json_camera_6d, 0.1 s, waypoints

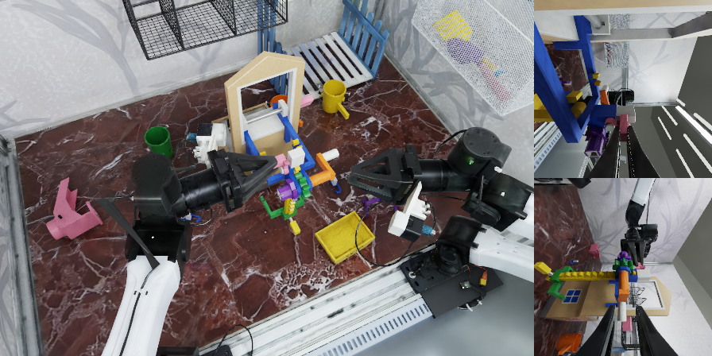R 155 -3 668, -100 0 -2, 2 -51 -86, 27. L 3 -20 631, 92 -35 20, 0 -49 -87, 9. Camera 857, 0 -51 -86
{"right": {"position": [0.155, -0.003, 0.668], "rotation": [0.012, 0.863, -0.505, 0.016, -0.505, -0.863], "gripper": 0.027}, "left": {"position": [0.003, -0.020, 0.631], "rotation": [-0.398, -0.802, 0.446, 0.002, -0.487, -0.873], "gripper": 0.009}}

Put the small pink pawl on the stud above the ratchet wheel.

{"right": {"position": [0.155, -0.003, 0.669], "rotation": [0.014, 0.859, -0.511, 0.004, -0.511, -0.859], "gripper": 0.027}, "left": {"position": [0.005, -0.015, 0.630], "rotation": [-0.366, -0.929, 0.049, 0.190, -0.126, -0.974], "gripper": 0.000}}
